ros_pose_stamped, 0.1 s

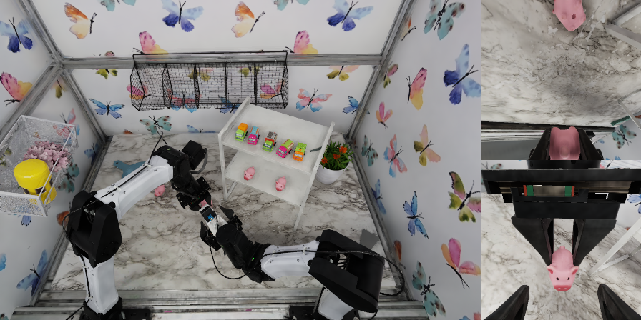R 266 22 137, 81 49 -33, 57 -78 24, 68. L 306 50 132, -12 -36 -93, 55 -80 24, 23. Camera -122 -61 893, 63 -1 -77, -1 -100 0
right_pose: {position: {x: 0.2663, y: 0.0216, z: 0.1368}, orientation: {x: -0.750, y: -0.318, z: -0.574, w: 0.081}}
right_gripper: {position: 0.0683}
left_pose: {position: {x: 0.3058, y: 0.0500, z: 0.1322}, orientation: {x: 0.943, y: 0.271, z: -0.109, w: 0.159}}
left_gripper: {position: 0.0231}

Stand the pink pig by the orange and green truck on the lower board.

right_pose: {position: {x: 0.2769, y: 0.0295, z: 0.1360}, orientation: {x: -0.752, y: -0.316, z: -0.572, w: 0.089}}
right_gripper: {position: 0.0691}
left_pose: {position: {x: 0.3055, y: 0.0496, z: 0.1322}, orientation: {x: 0.943, y: 0.270, z: -0.109, w: 0.159}}
left_gripper: {position: 0.0197}
